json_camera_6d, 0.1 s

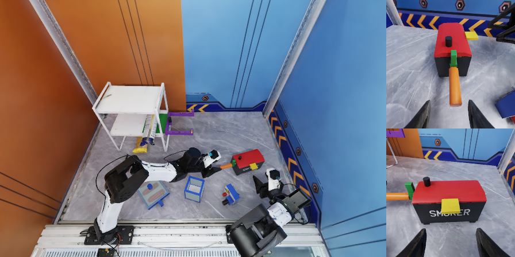R 326 229 817, -24 -54 81, 97 -21 15, 61. L 124 188 870, 89 6 45, 26 74 -62, 46. Camera 879, -1 -64 -76
{"right": {"position": [0.326, 0.229, 0.817], "rotation": [-0.085, -0.816, -0.572, 0.967, -0.207, 0.151], "gripper": 0.061}, "left": {"position": [0.124, 0.188, 0.870], "rotation": [0.375, -0.667, -0.644, 0.264, 0.743, -0.616], "gripper": 0.046}}

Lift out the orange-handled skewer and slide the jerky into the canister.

{"right": {"position": [0.324, 0.229, 0.817], "rotation": [-0.067, -0.817, -0.573, 0.964, -0.200, 0.173], "gripper": 0.060}, "left": {"position": [0.124, 0.188, 0.870], "rotation": [0.375, -0.667, -0.644, 0.264, 0.743, -0.616], "gripper": 0.045}}
